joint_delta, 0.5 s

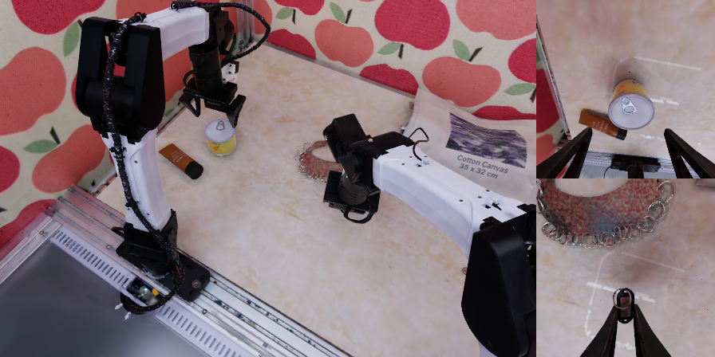R joints 52 121 94 -51 7 35, 296 38 57, 22 8 -97, 28 -96 -1, 20. L joints 15 106 85 -70 1 6, 326 394 104, -2 0 -100, 16 -99 0, 92. Camera -96 -13 696, 47 29 -83, 52 -86 -1

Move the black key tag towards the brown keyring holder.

R587728858436456244480 L497490493504500495500
